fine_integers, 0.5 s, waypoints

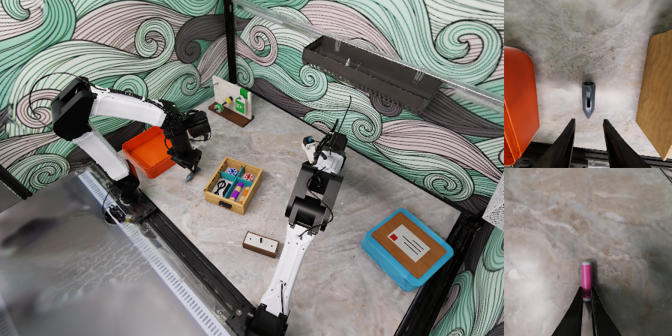R 524 -57 14, 25 52 -82, 90 -44 0, 12. L 206 241 60, 4 1 -100, 21 -98 0, 41. Camera -96 -360 821, 46 44 -77, 69 -72 0
52414,-5738,1396,-23122,-14362,-7316,1247,20602,24108,5954,-31186,-3247,-695,4111

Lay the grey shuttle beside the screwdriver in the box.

52417,-5738,1397,-23122,-14362,-7318,404,21351,24392,6111,-31170,-3182,-1332,4228
